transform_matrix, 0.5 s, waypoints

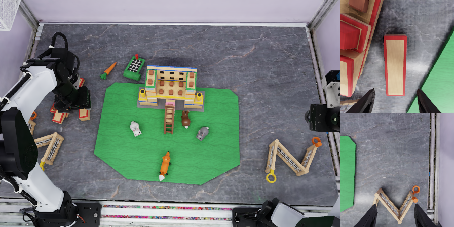R 267 -410 198, 41 0 -91, 0 -100 0, 52. L 340 304 52, -1 -2 -100, 19 -98 2, 60. Camera -1 -28 863, 38 3 -93, 3 -100 -2
right matrix: 0.913 0.005 0.408 0.267 0.005 -1.000 0.001 -0.410 0.408 0.001 -0.913 0.198; gripper: 0.052
left matrix: 0.983 0.185 -0.015 0.340 0.185 -0.983 -0.018 0.304 -0.018 0.015 -1.000 0.052; gripper: 0.060

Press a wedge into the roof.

right matrix: 0.912 0.005 0.409 0.268 0.005 -1.000 0.001 -0.411 0.409 0.001 -0.912 0.198; gripper: 0.053
left matrix: 0.983 0.184 0.001 0.348 0.184 -0.983 -0.002 0.305 0.001 0.002 -1.000 0.056
